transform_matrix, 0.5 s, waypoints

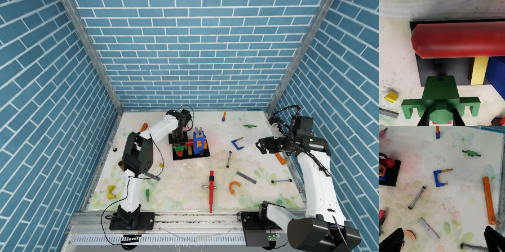R 277 -323 258, 59 14 -80, 23 -97 0, 94. L 359 98 101, -1 0 -100, 12 -99 0, 26. Camera -123 35 861, 64 0 -77, 0 -100 -1
right matrix: 0.775 0.228 0.590 0.277 0.179 -0.974 0.142 -0.323 0.607 -0.005 -0.795 0.258; gripper: 0.094
left matrix: 0.993 0.122 -0.010 0.359 0.122 -0.993 -0.001 0.098 -0.010 0.000 -1.000 0.101; gripper: 0.026

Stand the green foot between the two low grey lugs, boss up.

right matrix: 0.775 0.227 0.590 0.277 0.180 -0.974 0.139 -0.323 0.606 -0.001 -0.795 0.257
left matrix: 0.993 0.115 0.004 0.371 0.115 -0.993 -0.015 0.096 0.002 0.015 -1.000 0.095; gripper: 0.000
